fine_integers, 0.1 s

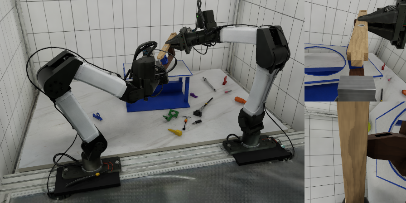R 373 -69 317, 51 81 -29, -2 -32 -95, 12. L 225 9 266, 88 -47 -1, -45 -85 27, 24. Camera -759 259 685, 85 -19 -49, -22 -98 0
37257,-6934,31699,-18519,3857,-4893,1164,22508,901,26571,19073,-2111,17657,2387

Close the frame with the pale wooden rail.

36625,-6253,32557,-18317,3363,-4825,0,22016,326,26560,18968,-2490,17449,0
